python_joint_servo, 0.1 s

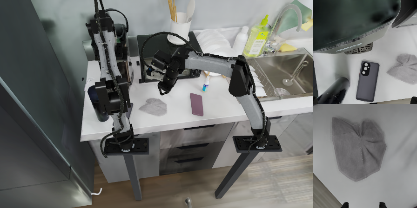R joints 63 127 122 -68 2 2, 233 129 146, 16 23 -96, 87 -50 2, 32. L joints 12 77 98 -85 5 11, 272 353 315, 44 0 -90, -1 -100 0, 93. Camera -481 180 902, 64 -1 -77, -2 -100 0
right.servo_j([1.097, 2.225, 2.124, -1.191, 0.036, 0.039])
right.gripper.move(0.032)
left.servo_j([0.207, 1.347, 1.704, -1.482, 0.092, 0.198])
left.gripper.move(0.093)

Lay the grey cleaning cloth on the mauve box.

right.servo_j([1.108, 2.321, 2.264, -1.267, -0.002, -0.047])
